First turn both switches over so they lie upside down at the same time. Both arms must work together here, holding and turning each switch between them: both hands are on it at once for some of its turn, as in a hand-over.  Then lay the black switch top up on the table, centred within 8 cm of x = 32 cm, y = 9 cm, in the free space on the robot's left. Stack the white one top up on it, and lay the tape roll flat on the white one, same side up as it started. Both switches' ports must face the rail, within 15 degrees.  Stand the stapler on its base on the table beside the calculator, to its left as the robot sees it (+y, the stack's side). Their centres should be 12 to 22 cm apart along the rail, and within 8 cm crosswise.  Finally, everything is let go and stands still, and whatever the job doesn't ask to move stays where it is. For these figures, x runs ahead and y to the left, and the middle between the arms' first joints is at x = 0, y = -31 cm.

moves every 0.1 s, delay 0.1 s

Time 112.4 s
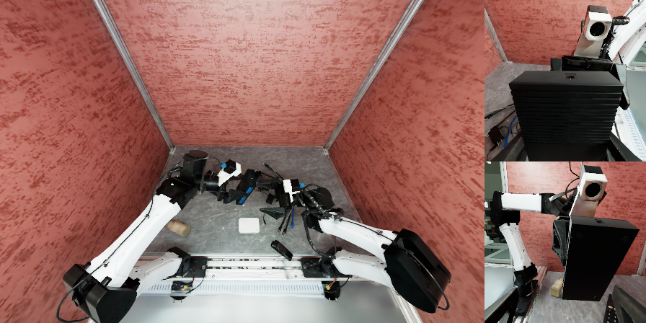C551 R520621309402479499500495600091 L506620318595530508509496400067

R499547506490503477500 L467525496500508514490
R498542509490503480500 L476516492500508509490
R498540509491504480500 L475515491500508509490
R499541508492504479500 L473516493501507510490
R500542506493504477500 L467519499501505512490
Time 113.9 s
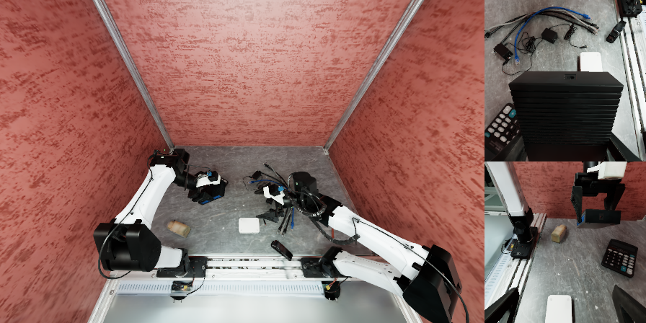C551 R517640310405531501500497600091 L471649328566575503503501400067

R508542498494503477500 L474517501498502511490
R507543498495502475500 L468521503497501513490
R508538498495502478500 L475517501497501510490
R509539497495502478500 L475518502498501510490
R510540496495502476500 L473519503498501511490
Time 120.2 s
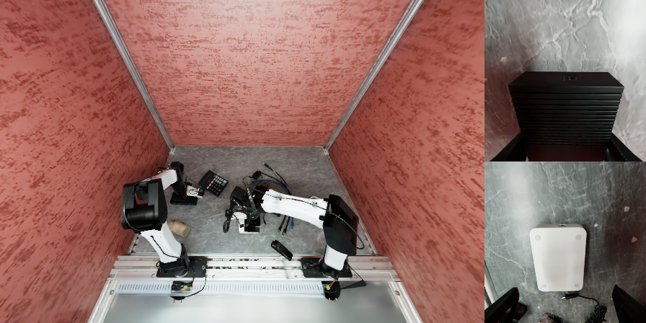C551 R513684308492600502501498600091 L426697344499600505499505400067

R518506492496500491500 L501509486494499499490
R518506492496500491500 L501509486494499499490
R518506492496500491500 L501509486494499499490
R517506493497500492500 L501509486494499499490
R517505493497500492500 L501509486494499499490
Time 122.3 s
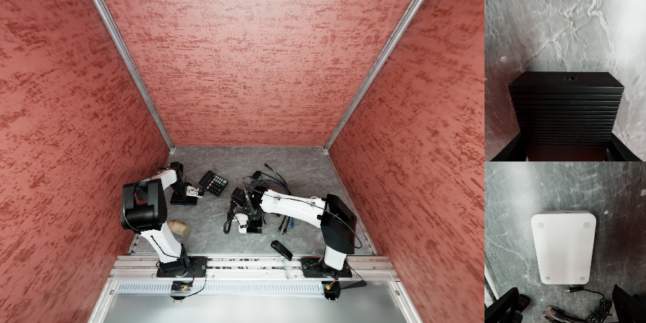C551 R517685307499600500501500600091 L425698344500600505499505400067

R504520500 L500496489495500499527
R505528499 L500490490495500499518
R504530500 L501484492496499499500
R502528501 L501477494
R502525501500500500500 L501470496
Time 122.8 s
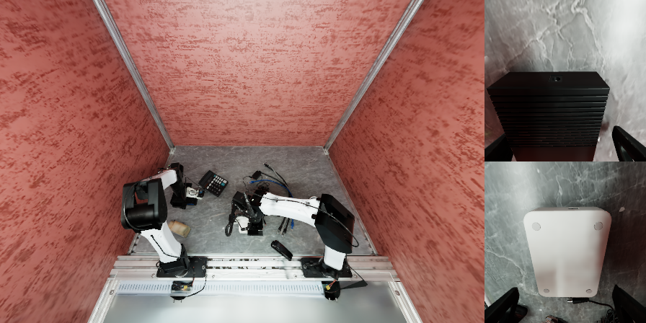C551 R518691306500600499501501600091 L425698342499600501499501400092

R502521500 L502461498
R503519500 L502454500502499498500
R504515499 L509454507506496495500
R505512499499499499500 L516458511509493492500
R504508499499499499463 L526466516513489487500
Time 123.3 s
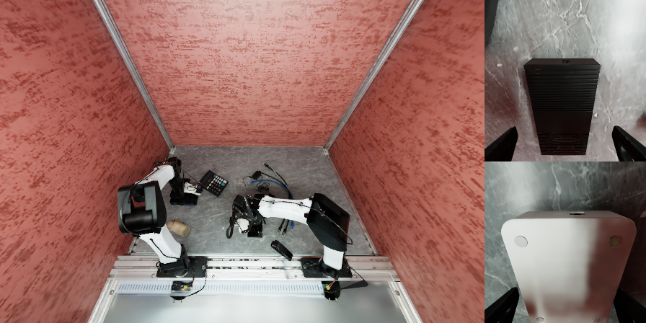C551 R519699306500600499501501600091 L425689343499600502500502400092

R504506499499499499463 L532470522516487484500
R504504499499500499480 L536472528519486482500
R504504499499500499486 L539474531521485482500
R504498499499500499486 L539476532522485481500
R503491499499500499486 L539475533522485480500
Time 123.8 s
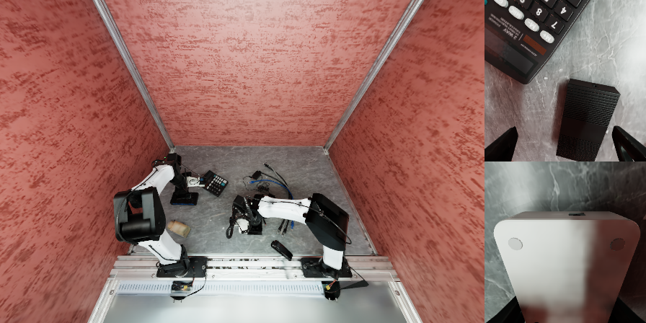C551 R519700306500600499501501600069 L432683350510598518515517403092

R501477500500500501490 L538471534523486479500
R498462501500500503490 L538467534523487478500
R497464502501500504490 L530469527518491483500
R497455503501500510490 L532464524518492481500
R499452502501500514490 L535461523518493479500
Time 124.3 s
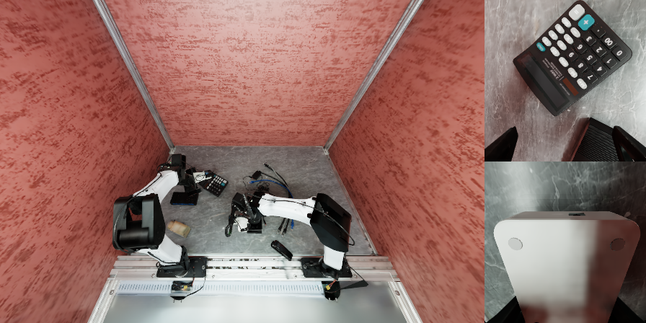C551 R518694307500600500501500600069 L444679359523588541536532412092

R499448501500499520490 L541455519519495475500
R498447501499499525490 L544449519519496472500
R499451499498498527490 L545445517519497470500
R495454499498498529490 L546442515519499469500
R491454499499497531490 L547441512519500469500
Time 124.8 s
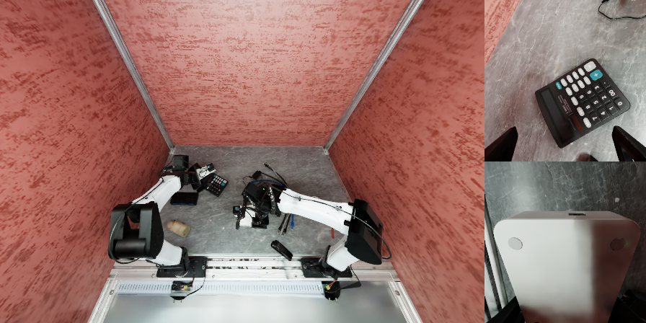C551 R519676308477597501504499600069 L456671363539573556551533421092

R489452500500497532490 L547439510518501469500
R487449501500496533490 L546437504517503469500
R486447501501496534490 L545434500517505469500
R486447501501496535490 L543433491515508469500
R486446500502495535490 L542431485514511469500
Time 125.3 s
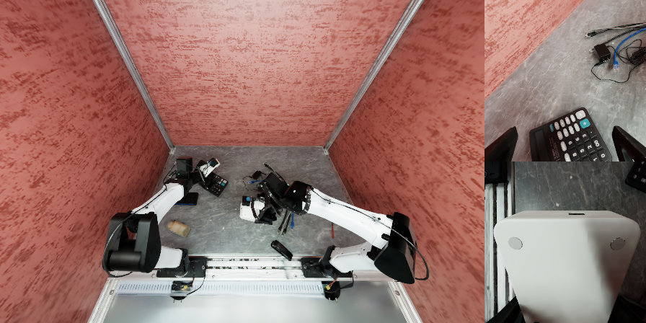C551 R518662309448585501506502600069 L471660364558551564562524425092

R486443501502495536490 L541430478513514470500
R485440501503495536490 L541430473513516470500
R486439500503496537490 L540432468512518471500
R487437500503496537490 L538433464511519472500
R488436500503496537490 L532435459510520474500
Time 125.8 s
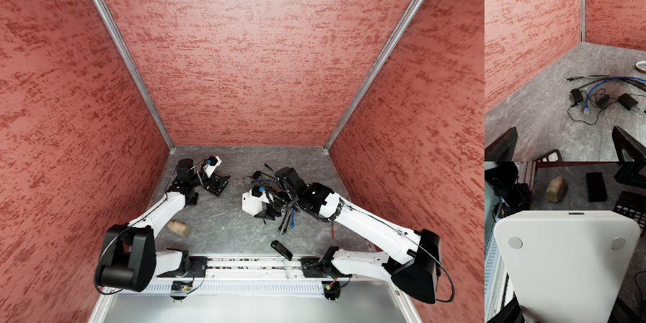C551 R517648310424565502506504600069 L483647358575527560560510421092

R489434501504496536490 L527437453510521475500
R491440499505496532490 L520443448509523478500
R493445498505496529490 L515448445509524481500
R495453498506496523490 L511455453509520486500
R497461498506496519490 L507460451508520488500
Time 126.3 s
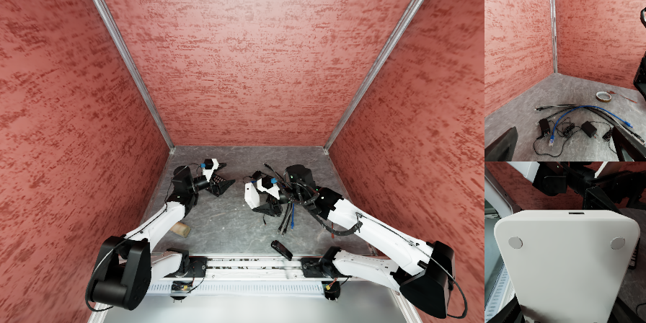C551 R514634311407537503506507600069 L492633343591501542542496409092

R499465498506497516490 L504463448507521489500
R500470497506497513490 L503468450507520491500
R501474497507497511490 L508468450507520491500
R502476497507497510490 L511468453507518492500
R502478497507498509490 L512471456507516493500
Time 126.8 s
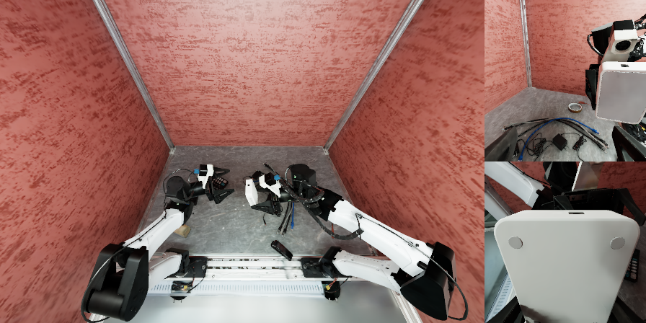C551 R513629311404528502504508600069 L494626328597489523522492403092

R503480497507498508490 L511473460507514494500
R503480497507498508490 L510476467506511495500
R503480497507498507490 L509480473506509496500
R503480497507498507490 L508482478505507497500
R503481497507498507490 L507485481505506497500
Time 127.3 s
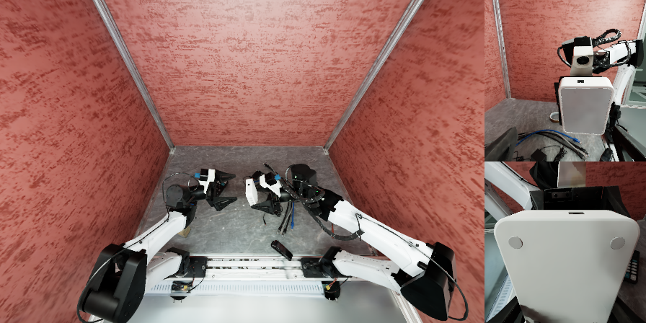C551 R513629311404527502504508600069 L498620318598483508507493401092

R503481497507498507490 L506485483504505497500
R503481497507498507490 L505485484505504497500
R503481497507498507490 L505486486504503497500
R503481497507498507490 L505485486505503497500
R502482498506498507490 L503486489504502497500
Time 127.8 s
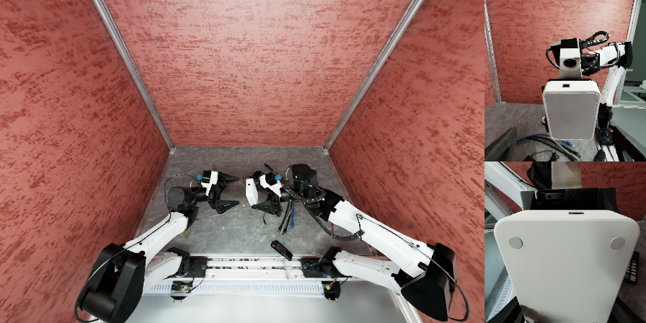C551 R513628311403526502504507600069 L501619314598482502501493400092

R501488499505498505490 L501487492504500497500
R500494500502499503490 L499487494504500497500
L499487495504500497500
L499488495504500497500
L500488495504500498500
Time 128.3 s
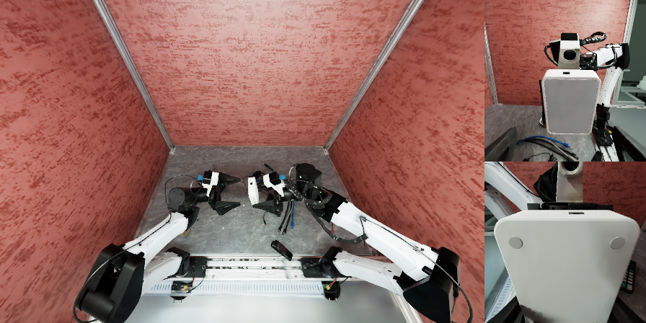C551 R514624310402521501502503600069 L502619313598481501500494400092

L500489495504499498500
L500489496503499498500
L500489496504499498500
L500489496504500498500
L500489496504500498500
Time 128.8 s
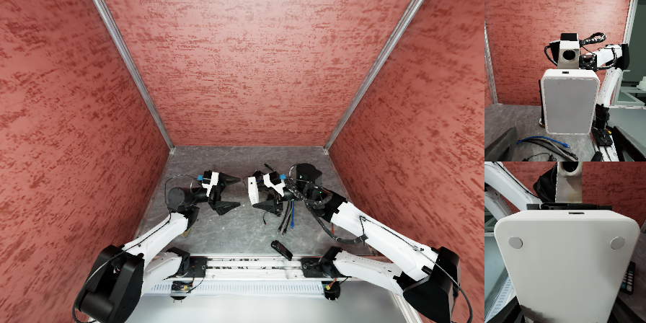C551 R514624311402520502502503600069 L502618313598481501500493400092

L499489496504500498500
L500489496504500498500
L500489496504500498500
L500489496504500498500
L500489496504500498500
L500489496504500498500
L499489496504500498500
L499490497504499498500
L499491498503499498500
L500493499503499498500
L500494499
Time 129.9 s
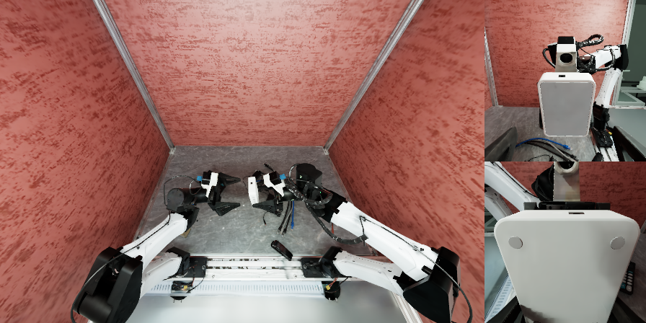C551 R513624311402520502502503600069 L502617312598480501500495400092

L500494499
L500495500
L500495499
L499495499
L507490502502498499500
L515485505503496499500
L520484505503497499500
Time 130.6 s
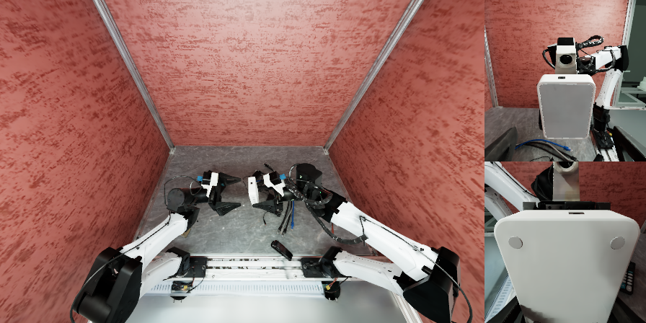C551 R513624311402520502502503600069 L503616311598480501500495400092

L519487506502496500500
L518494507500496500500
L518497507500497501500
L516496506
L515496506
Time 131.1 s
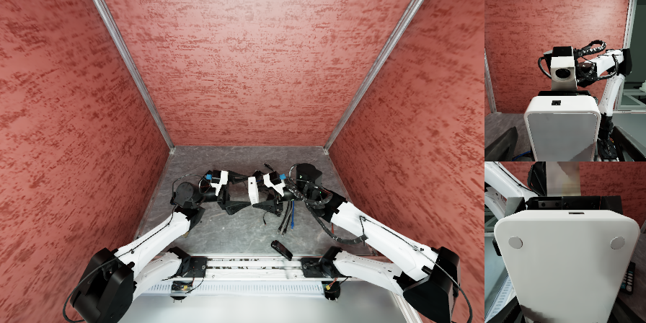C551 R513624311402520502502503600069 L511613311598479501500497400092

L511496504501499500500
L508496503
L504496504501499500462
L502496503502499500462
L501496502502500500480
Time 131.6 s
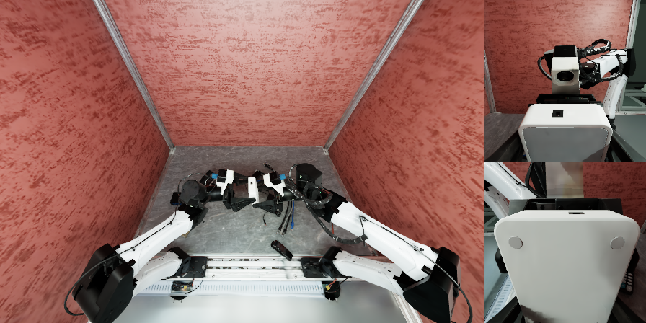C551 R514624311402520502502503600069 L514612311598480501501496400072

L501496502502500500486
L501496502502500500486
L501496502502500500486
R499501500500500504490 L502496502502500504490
R498500500500500508490 L503496502502500508490
R496500500500500515490 L505497501502500515490
R494499499500499520490 L504498501502499520490
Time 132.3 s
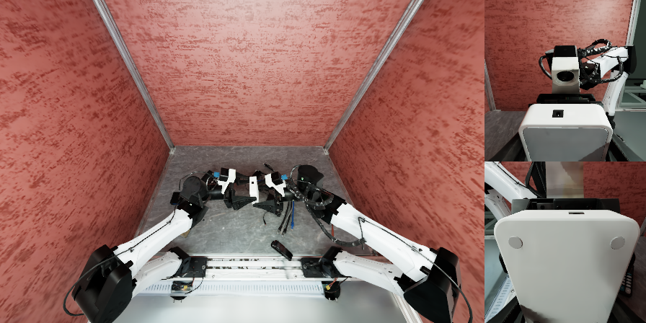C551 R514624311401515503503502600069 L515613312599485500500497400069

R493498499500499523490 L504499500502499523490
R492498499500499525490 L504499500502498525490
R491498499500498522490 L502500499502498522490
R492499498500499519490 L502500499502498518490
R493500497500499511525 L500500498502499511490
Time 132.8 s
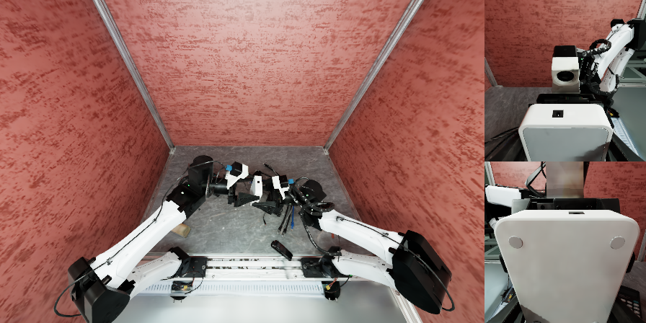C551 R513623312401489503503502600069 L517613312599511500500497400069

R495501498499500506525 L500500499501500506490
R496500499499500503518
R497500502 L500498498
R496503503 L500496498
R496506504497502500500 L501493497503502498490
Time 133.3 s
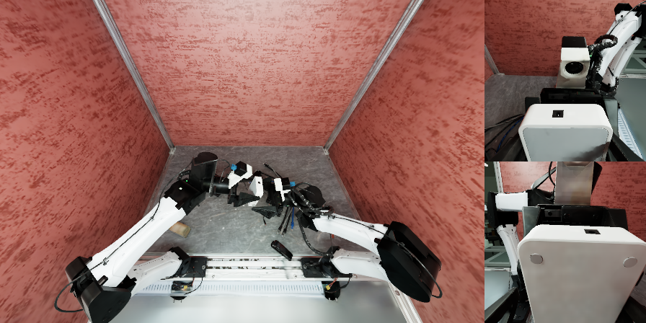C551 R513622310402479500500500600090 L517614313597523503503496400069

R505509504497502499500 L493491498503502498490
R515511504497502499500 L484489498503502498490
R527516504496503497500 L473496500503503503490
R535516505496504496500 L466502501503504506490
R535515502497504496500 L466506499503506508490
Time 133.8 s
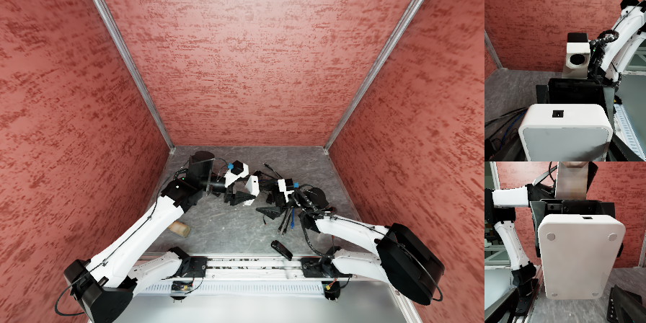C551 R518626311402481503503502600090 L512616315596527506507497400069

R532520502495505493500 L467517497500507511490
R530527503493506490500 L468526497498508513490
R531532506491508487500 L466529497497508514490
R520530506491506489500 L476520492498508509490
R520535507489506488460 L476519492498507509490
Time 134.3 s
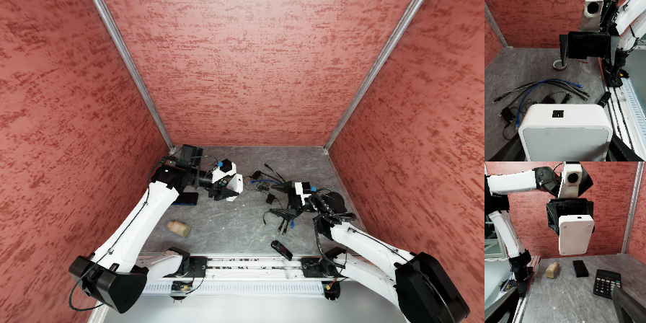C551 R533630312402487513513502599090 L498623321590544506507500400069

R523540508488507487460 L473520494499506510490
R531543510488510485478 L467523501499504513490
R522536506490507488500 L475518500498504509490
R522539504488506488500 L476519498498504510490
R525541505487506488500 L474520499498504511490
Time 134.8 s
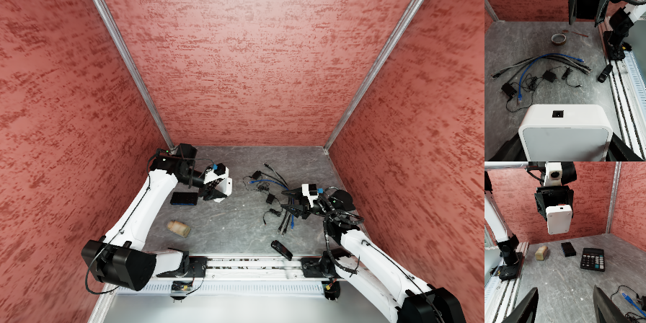C551 R543638314403501525525506597052 L487632323581558503503501400069

R532541507488509487500 L468523504498503513490
R522530503490505490500 L476518502497502509490
R521528500491504490500 L475519501497502510490
R524529499491504489500 L473519501497502511490
R532532501491506488500 L468523504497501513490
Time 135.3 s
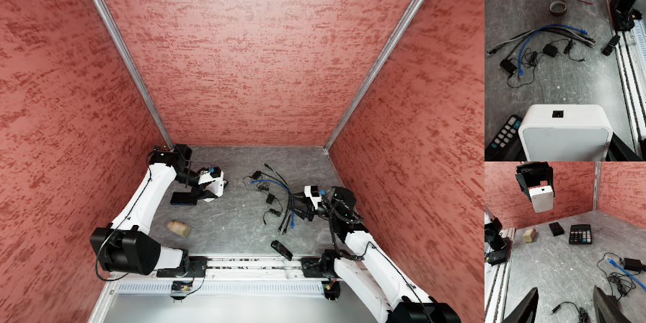C551 R554649317408516536538511592052 L476641327570572503501503400069

R522526497492503491500 L476518502496501509490
R520528494491502491500 L476519502496501510490
R522530493490503490500 L474521502496501511490
R530529498491506488500 L468525505496501513490
R523524497492504490500 L475519503496500509490
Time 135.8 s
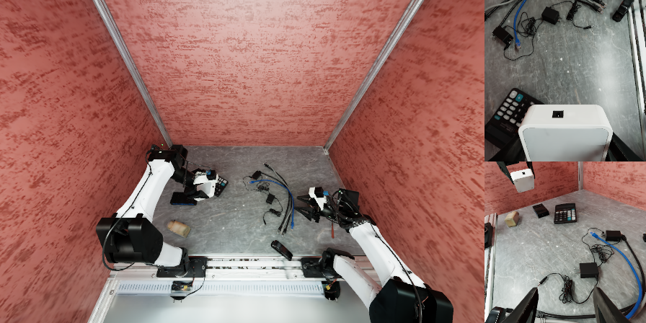C551 R566658320415530544549512586052 L465650331556583503501503400069

R522526495492504490500 L475520504497500510490
R524527495492505489500 L473521505498500511490
R531530498490507488500 L468526506497500513490
R523524497491504491500 L475523503496500509490
R523524498491504490500 L475525503496500510490
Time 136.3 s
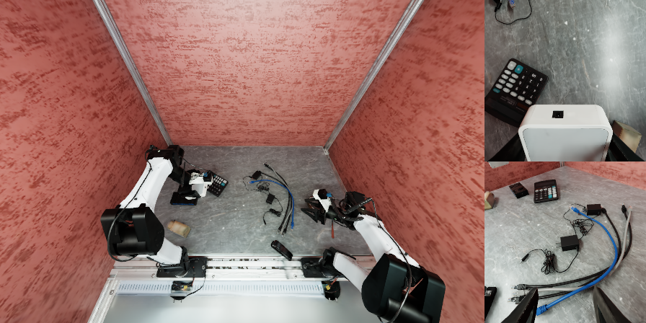C551 R577668321425543550559510580052 L454658336540591504500504400069

R525526498491505490500 L473527502496500511490
R532529499490507488500 L468532503495500513490
R524523498491505491500 L475527500494500510490
R524523499492505490500 L474527501495500510490
R526524501492505490500 L472528501496500512490
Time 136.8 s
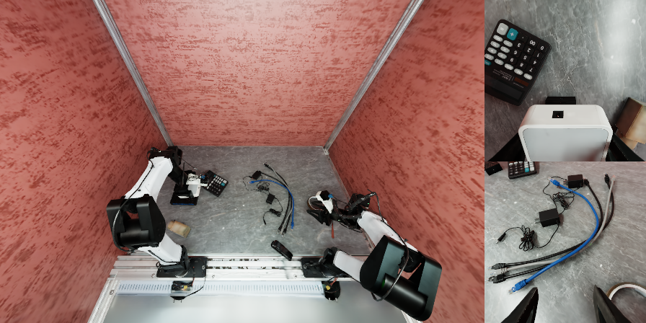C551 R586676322435555553567508574052 L444665340526597504500504400069

R532528502491507489500 L467532502495499514490
R524523500492505492500 L474527499495499510490
R522520500493505492500 L476529500495499509490
R520518500493504492500 L478529498496499508490
R519519499492504493500 L479531498496499508490
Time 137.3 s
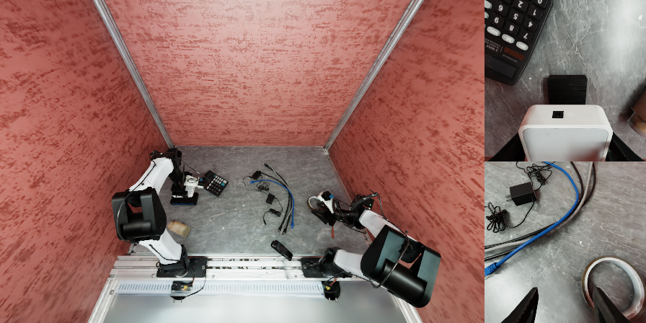C551 R596683323447564555574503567052 L434674344509599504499504400069

R514516497493503496500 L484525496495499506490
R510512497494502497500 L490523495496499503490
R506510497494502499500 L494521493496499501490
R504509496494501499500 L497522490495499500490
R503509495494501500500 L498521490495499499490
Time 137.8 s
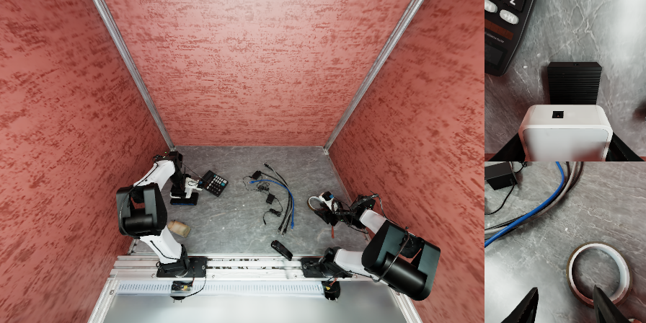C551 R602687324455570556577498564052 L428682346499600505499505400069

R502509495494501501500 L499520490495499498490
R501508495494501502500 L499517490495499498490
R499507494494501502500 L500516489495499498490
R498506494494500502500 L501516488495499498490
R498506494494500502500 L501517487495499497490
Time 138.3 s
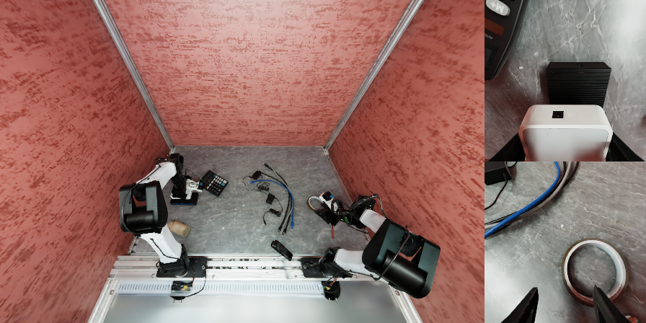C551 R603688325457571556577497563052 L427686347498600505499505400069

R497506494494500503500 L501515487494499497490
R497506494494500503500 L502512487495499497490
R497505494494500503500 L502510487495499497490
R497505494494500503500 L502508487495499497490
R497505494494500503500 L502507487495499497490
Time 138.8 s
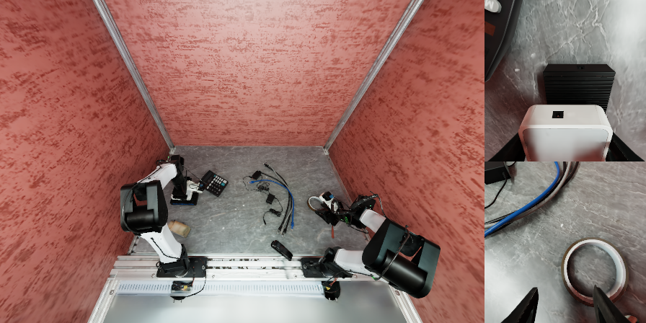C551 R603688325457571556578497563052 L427688347498600505499505400069

R497505494494500503500 L502507487494499497490
R497505494494500503500 L502507487494499497490
R497505494494500503500 L502507486494499497490
R497504494495500502500 L502507486494499497490
R498503495496500502500 L502507487494499497490
R498501497 L502507487494499497490
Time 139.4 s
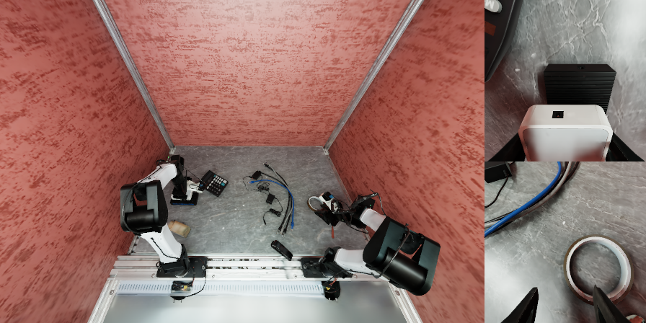C551 R603689324456572554578500563052 L427688347498600506498506400069

R499501498 L502507486494499497490
R499501498 L502507487494499497490
R499501498 L502507487494499497490
R499501498 L502507487494499497490
R499501498 L502507487494499497490
R499501498 L502507487494499497490
L502506487495499497490
L503504489496499497490
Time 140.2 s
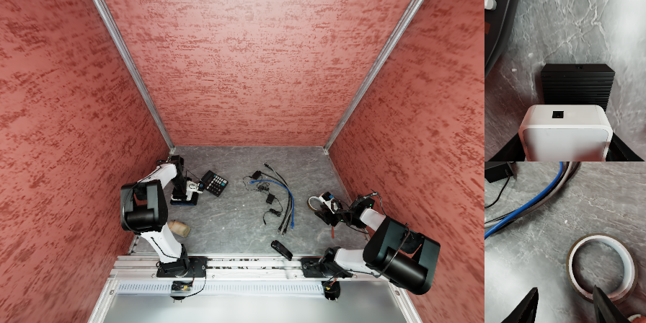C551 R603689323455572553578502563052 L426689346498600504499504400069

L504503492497500498490
L504501495
L504501495
L504501495
L504501495
L504501496
L504501495
L503501496
L503501497
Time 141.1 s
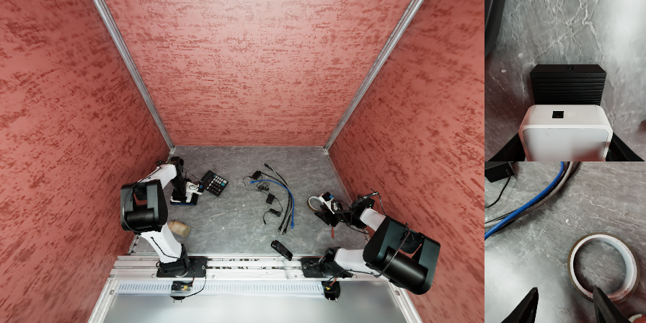C551 R603690323455573552578503563052 L426690344499600501500501400069

L503500497
L503500498
L503500498
L503500498
L503500498
L503500498
L503500498
L502500498
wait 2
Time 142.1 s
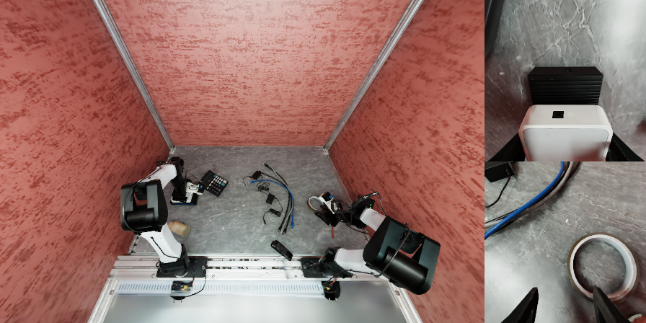C551 R603690323455573552578503563052 L427690344500600501499501400069

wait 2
R499501505501500499500 L502502501
R499502510 L503503502501502500490
R497507514 L503506502
R495510517501501499500 L501509502
R493513516 L501508503
R492515514500502500500 L501507504501501500490
R490518510 L501505504501500500524
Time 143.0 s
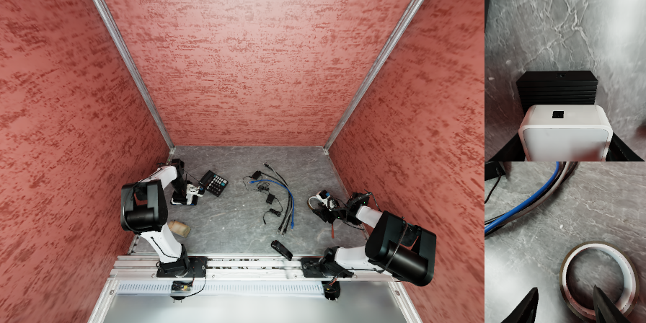C551 R602692328456573553577501564052 L427692342500600500499500400069

R489518508 L501505503500500500524
R490515506 L501497503500500500518
R491513505500502500500 L501489504
R492510503500501500500 L501480503
R492508501 L501473504
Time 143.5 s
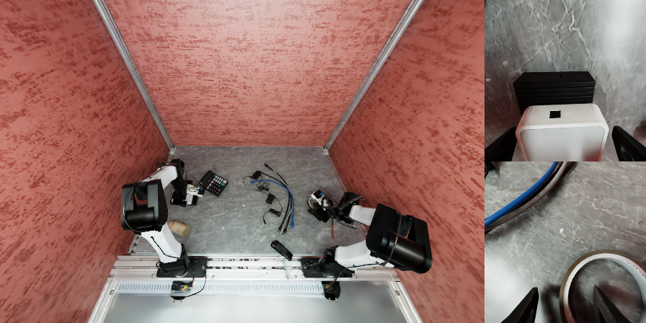C551 R599698331456573552578502563052 L427692342500600498499498400092

R494506500499500501460 L501467505
R495504498499501501460 L501462505503500500500
R495504498499501501468 L508458506508500499500
R495504496498500501486 L517457505513499498500
R495504496498500501488 L529461505518499497500
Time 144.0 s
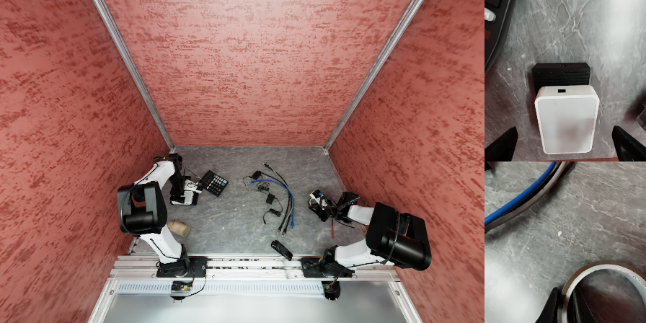C551 R598699332457573552578501563013 L427684343501600499499499400092

R494504496498500501488 L538466505522499495500
R495498496498500501488 L543473505523498494460
R496492497 L543475510525496493460
R495478498500500501490 L542474516528495493477
R494464501502499500490 L542472519529495492500
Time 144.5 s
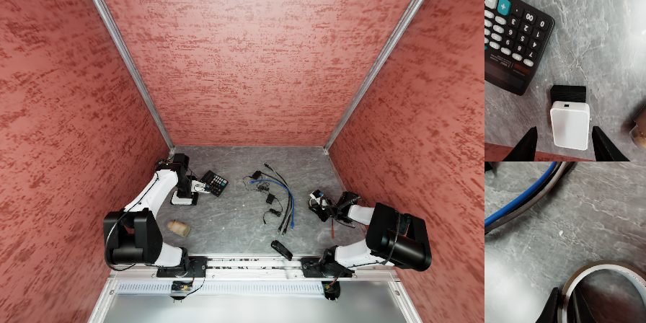C551 R598698331456574552578502563013 L443672340506597522496522403052

R484461505507495499490 L542470520530495492500
R473467506510491500490 L542468522531494491500
R459480503511487500490 L539467522530493492500
R453486503513486501490 L537466523530492492500
R461490502512489502490 L526469524526492493500
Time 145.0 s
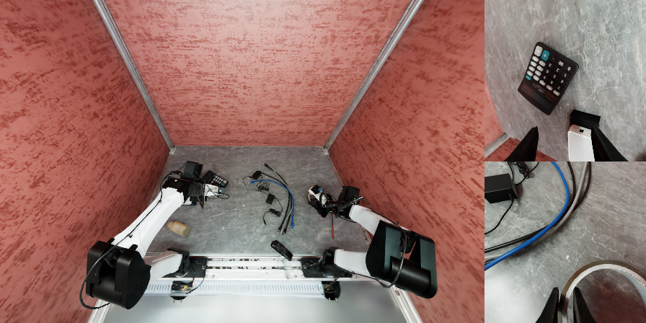C551 R591687333454570555571492570013 L460666340514587547497548412051

R463488507515489501490 L525468523526492493500
R462484511518488501490 L527465523528492492500
R465484510517489501490 L525466521525493492500
R464483511518489500490 L527462521527493491500
R462481513519488500490 L528459522529492490500
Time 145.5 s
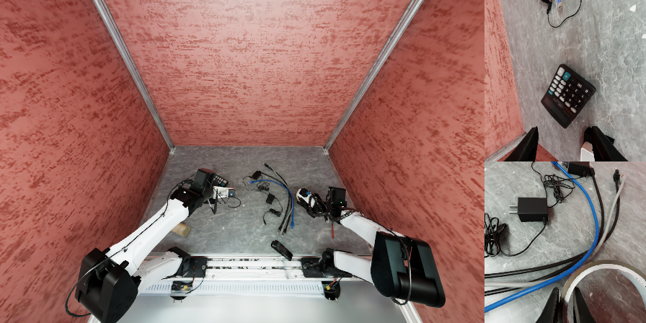C551 R577685334446564555558481579013 L472662341517575563500564424051

R466483511517489500490 L526462519526493491500
R466483512519490499490 L527459519527493489500
R465484512520490499490 L529454521529492488500
R468486510517491499490 L526457518526493488500
R467485512518490500490 L526456518527493487500
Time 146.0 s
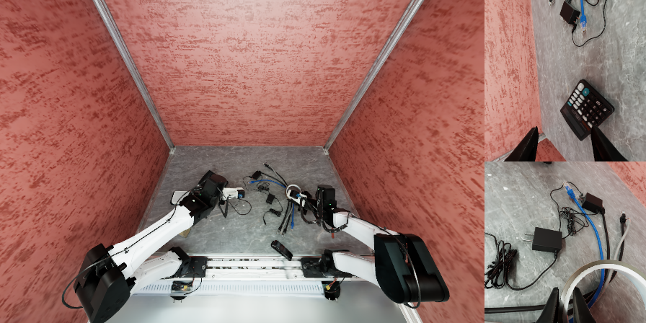C551 R565682336438556555544467583013 L482658343519562576501577437051

R465482513519490500490 L526457518527492487500
R468484511518491500490 L523462515523493488500
R465480512520490500490 L521462514522493488500
R463476516523489499490 L517460515521492487500
R467477514521490500490 L514464512519494488500
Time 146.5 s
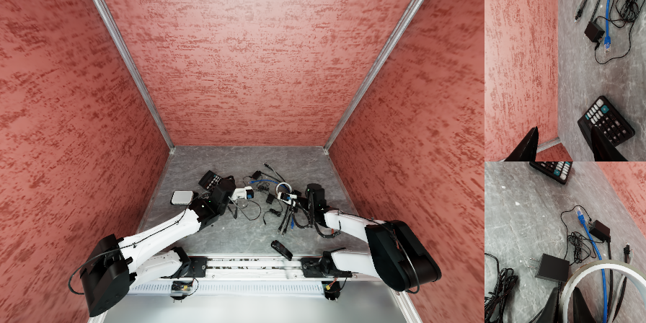C551 R551682337430550551530455584013 L492652345522544587505589454051

R464473516523489500490 L510468511516494489500
R461470517525488501490 L507469509515495489500
R464473515522489501490 L506471508513495490500
R462472514523488501490 L505474507511496491500
R461471514524487501490 L503476507509496491500
